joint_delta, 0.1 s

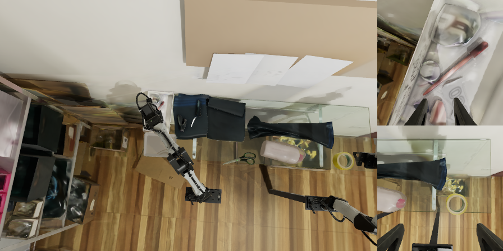R joints -13 76 98 -85 -7 -12, 268 -392 317, 47 2 -88, 2 -100 -1, 94. L joints 38 134 114 -46 5 18, 443 678 66, 37 17 -91, 33 -94 -5, 34. Camera 124 442 1499, 19 2 -98, 7 -100 0

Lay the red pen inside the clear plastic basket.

L511508553485562667499
